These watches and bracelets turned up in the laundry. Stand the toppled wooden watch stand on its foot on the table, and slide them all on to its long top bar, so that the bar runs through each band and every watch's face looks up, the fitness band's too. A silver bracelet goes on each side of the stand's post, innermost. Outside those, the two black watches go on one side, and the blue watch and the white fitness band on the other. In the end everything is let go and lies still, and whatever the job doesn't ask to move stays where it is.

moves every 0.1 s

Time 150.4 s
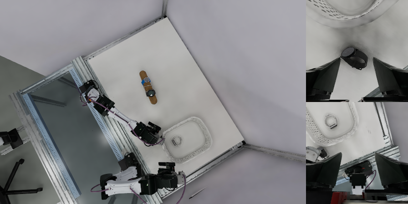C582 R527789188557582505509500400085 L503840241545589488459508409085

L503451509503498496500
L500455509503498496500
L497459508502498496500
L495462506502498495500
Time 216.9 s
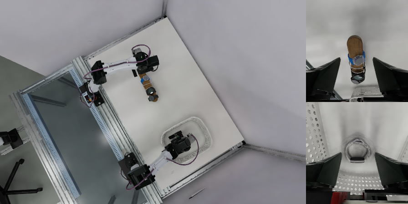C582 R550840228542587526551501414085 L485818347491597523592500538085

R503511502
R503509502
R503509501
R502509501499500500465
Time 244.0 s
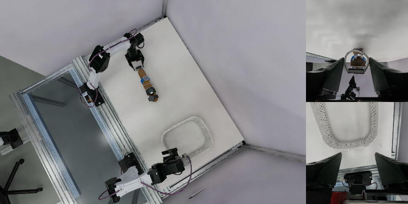C582 R535797206553582521535501406085 L477835359517591462591500542064

L503494496502499497490
L503494499502499497490
L502494500502499497490
L502494499502499497490
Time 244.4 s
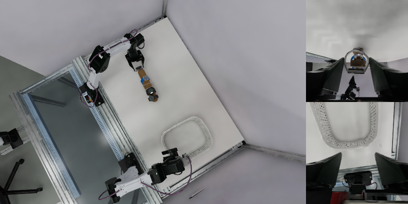C582 R535797206553582521535501406085 L477835359517591462591500542064

L502494499502499497490
L501494499502499497490
L501496500
hold
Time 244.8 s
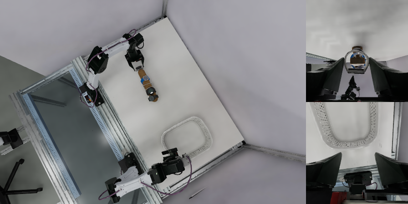C582 R535797206553582521535501406085 L478833359520591464590497543064

L501502500
L500503499
L499503499
L499502499
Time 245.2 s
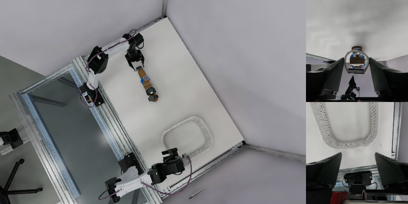C582 R535797206553582521535501406085 L478833359521591464590496543064

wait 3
L500502499
L501503497
L503503494499500501490
L505503490499500502490
L506503488499500503490
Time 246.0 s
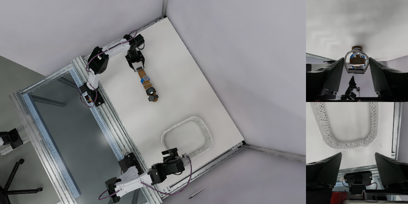C582 R535797206553582521535501406085 L479833357520591464591497542064

L506503487498500503490
L506503487498499503490
L505503488498499504490
L505503488498498504490
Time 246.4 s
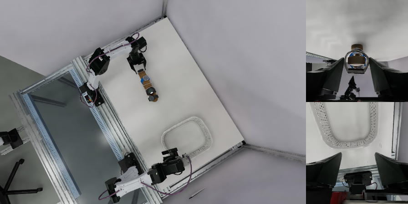C582 R535797206553582521535501406085 L481833353518591463591499542064

L504503488498499504490
L502503491498499503490
L501503492498499503490
L501503492498499503490
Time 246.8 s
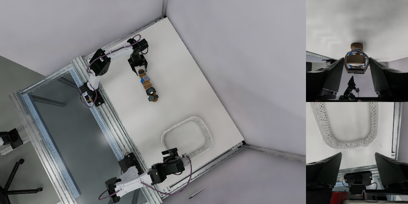C582 R535797206553582521535501406085 L483833350517591462591501542064

L501503491498499503490
L501503491499499503490
L500504493499499503490
L500505496
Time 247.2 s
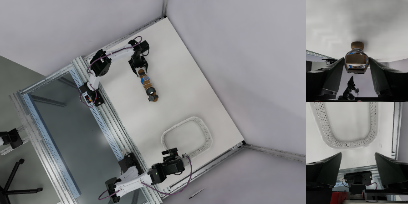C582 R535797206553582521535501406085 L483834347515591462591502542064

L499505499
L499505500
L499505500
L499504501
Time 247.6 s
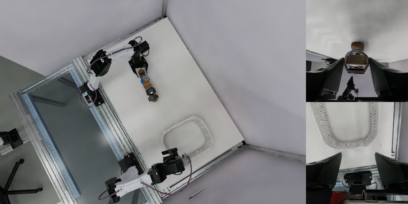C582 R535797206553582521535501406085 L483834347515591462590503543064

L499504501
L499504501
L499504501
L499503501
L499503501
L499503500
L499503500
L499503500
L499503501
L499503501
L499502501
hold
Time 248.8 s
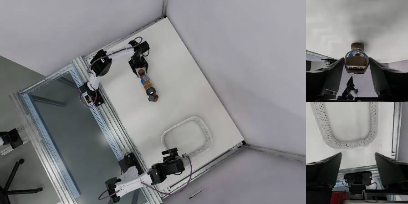C582 R535797206553582521535501406085 L483835347515591461590504543064

hold
hold
L500500500500500500522
L500500500500500500522
L500500500500500500519
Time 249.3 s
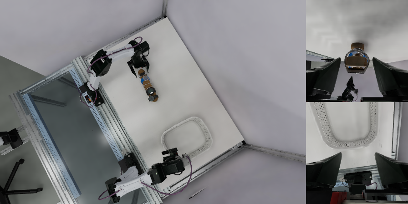C582 R535797206553582521535501406085 L483835347515591461590504543084

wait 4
L498499503
L497499506
L493498514
L490496521
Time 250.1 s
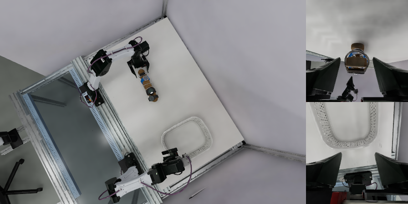C582 R535797206553582521535501406085 L483835348515591461590504543084

L488489525
L489480525
L493466515501503499500
L495457507500504500500
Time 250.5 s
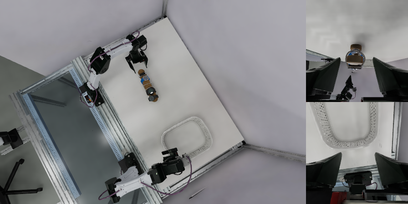C582 R535797206553582521535501406085 L481831356516591462589503545084

L496451501499503501500
L495448498499503501500
L493456496498502502500
L491464494498502502500
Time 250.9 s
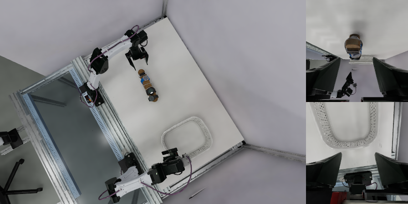C582 R535797206553582521535501406085 L482819357516591463590502544084

L491476494498502502500
L492484495498502501500
L495488497
L497489499
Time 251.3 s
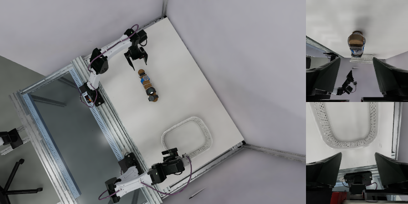C582 R535797206553582521535501406085 L480816356514591461590505544084

L498489499
L498489500
L498491500
L498493500
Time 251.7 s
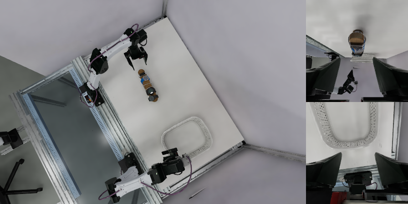C582 R535797206553582521535501406085 L480815356514591461590505543084

L499495500
L500496500
L500497501
L501498501
L501498500
L501498500
L501498500
L501498500
L501498500
L501498500
L501498500
L501498500
hold
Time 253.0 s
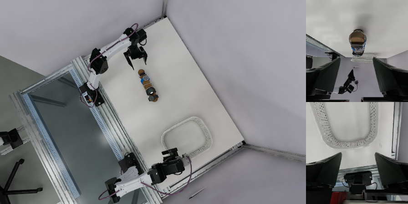C582 R535797206553582521535501406085 L480814356514591461590505542084

hold
hold
hold
hold
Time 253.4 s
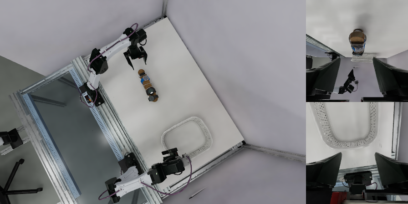C582 R535797206553582521535501406085 L480814356514591461590504542084

hold
hold
hold
hold
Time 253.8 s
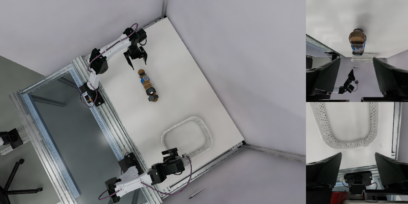C582 R535797206553582521535501406085 L480814356514591461590504543084

hold
hold
hold
hold
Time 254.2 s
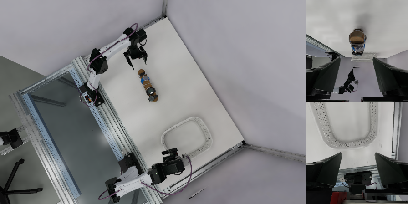C582 R535797206553582521535501406085 L480814356514591461590504543084

done
